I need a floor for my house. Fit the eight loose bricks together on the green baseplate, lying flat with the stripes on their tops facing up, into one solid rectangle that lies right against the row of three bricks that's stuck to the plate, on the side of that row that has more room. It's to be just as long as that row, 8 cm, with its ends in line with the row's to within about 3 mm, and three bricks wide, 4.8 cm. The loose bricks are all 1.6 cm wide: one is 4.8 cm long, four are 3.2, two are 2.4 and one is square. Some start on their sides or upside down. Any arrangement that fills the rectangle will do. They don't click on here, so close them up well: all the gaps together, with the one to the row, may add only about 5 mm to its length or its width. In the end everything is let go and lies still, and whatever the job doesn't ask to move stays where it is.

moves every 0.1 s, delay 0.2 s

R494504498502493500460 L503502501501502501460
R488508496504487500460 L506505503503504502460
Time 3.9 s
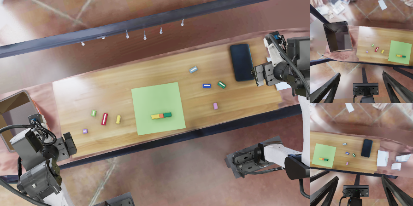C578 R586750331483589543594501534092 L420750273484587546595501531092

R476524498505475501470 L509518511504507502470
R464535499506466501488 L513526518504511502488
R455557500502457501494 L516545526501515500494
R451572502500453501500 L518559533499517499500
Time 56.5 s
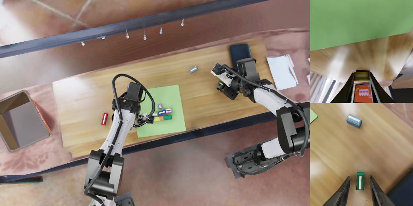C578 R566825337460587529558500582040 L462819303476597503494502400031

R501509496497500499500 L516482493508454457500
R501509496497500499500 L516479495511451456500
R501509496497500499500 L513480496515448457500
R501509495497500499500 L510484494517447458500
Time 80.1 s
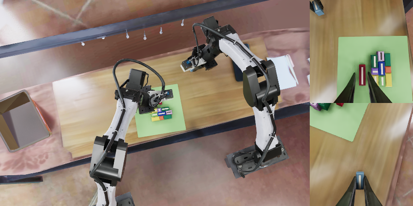C578 R538821354456587478449496586015 L501818321552584512514506401024

R477482469493519498500 L443480485491470504513
R471491460493524496500 L430490481491462503509
R463491451494526497500 L422491476495457501500
R459490448496527497500 L419487475500455500500
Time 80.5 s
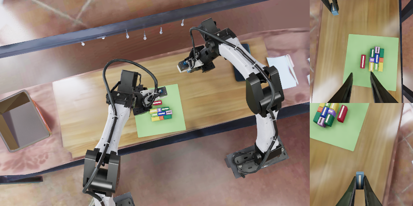C578 R533816348454587482456496590015 L491810318548586519530504405038

R460490450497526499500 L415487471501454499500
R463491453498524500500 L415489469502454499500
R474494466498520500500 L423491471502458500500
R482496477499516499500 L430491473502462500500
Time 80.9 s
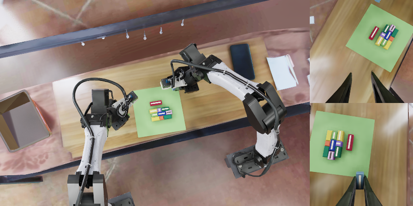C578 R519816332452587488470497595015 L469810309537587533563502423040

R492508490498511498500 L447490481502472500500
R500518498498507497500 L460490486503479501500
R501517500499503498500 L483496493501489501500
R499518498498500499500 L497501496499495500500
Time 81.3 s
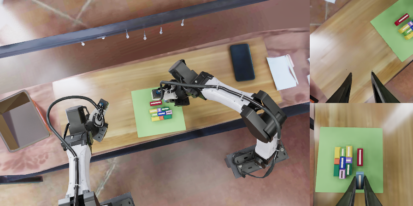C578 R511818320451587492482500598015 L445810299521587545589502454040

R496515496499498500500 L504499500501500498500
R492512494499497501500 L507496501502503497500
R492510493499497501500 L506496500502503497500
R492509493499497501500 L505496500502503498500
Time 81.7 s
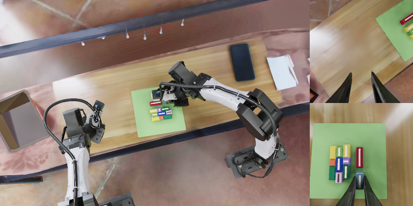C578 R511822320451587491482500598015 L443811297520587545591501458040

R498511495499498499500 L504497500502502499500
R503514496499499497500 L503497500
R504515497498500497500 L502497500
R504516497498500496500 L502496500
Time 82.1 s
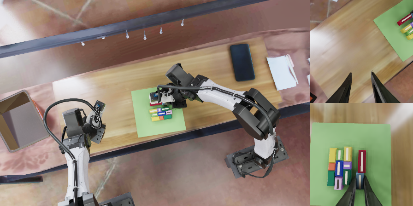C578 R509825318452587490480501598015 L444811297521586545590500457040

R504516496498500496500 L502496500
R504516497498500496500 L502496500
R504516497498500496500 L502496500
R504516497498500496500 L502496500
R504516497498500496500 L502496501
R504516497498500496500 L501496501
R504516497498500496500 L501496501
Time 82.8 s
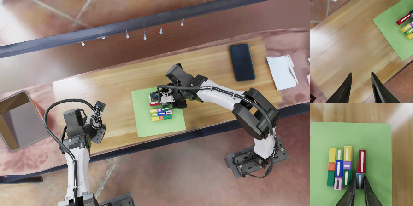C578 R509825318452587490480501598015 L445811297522586545590500456040

R504516497498500496500 L500496501
R504516497498500496500 L500496501
R504516497498500496500 L500496501
R504516497498500496500 L500496501
R504516497498500496500 L500496501
R504516497498500496500 L500496501
R504516497498500496500 L500496501
R504516497498500496500 L500497501
R504516497498500496500
R504516497498500496500
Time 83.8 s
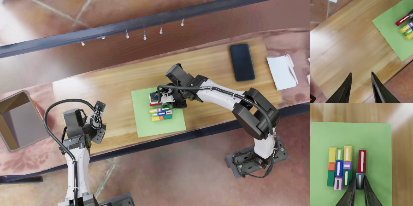C578 R509825318452587490480501598015 L445810297522586546590500456040

R504516497498500496500
R502508498499500498514
R500500500501500500500
R501499500
